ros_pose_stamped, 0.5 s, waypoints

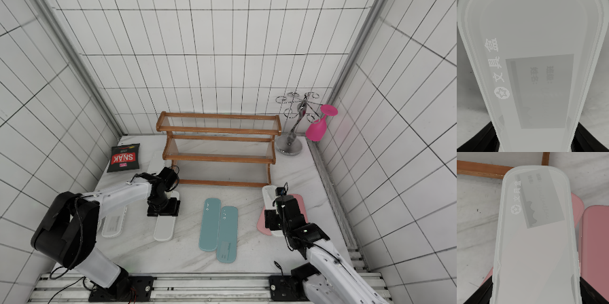R 235 -252 67, 61 4 -79, 6 -100 0, 72. L 256 199 17, -3 1 -100, 0 -100 -1, 72. Camera -56 -59 791, 65 0 -76, -1 -100 0
right_pose: {position: {x: 0.2350, y: -0.2522, z: 0.0674}, orientation: {x: -0.947, y: -0.030, z: -0.320, w: 0.010}}
right_gripper: {position: 0.0721}
left_pose: {position: {x: 0.2555, y: 0.1986, z: 0.0170}, orientation: {x: -1.000, y: 0.000, z: 0.013, w: 0.005}}
left_gripper: {position: 0.0721}

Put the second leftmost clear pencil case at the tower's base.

right_pose: {position: {x: 0.2350, y: -0.2520, z: 0.0674}, orientation: {x: -0.947, y: -0.030, z: -0.320, w: 0.010}}
right_gripper: {position: 0.0311}
left_pose: {position: {x: 0.2590, y: 0.1972, z: 0.0082}, orientation: {x: -1.000, y: 0.000, z: 0.005, w: -0.002}}
left_gripper: {position: 0.0878}
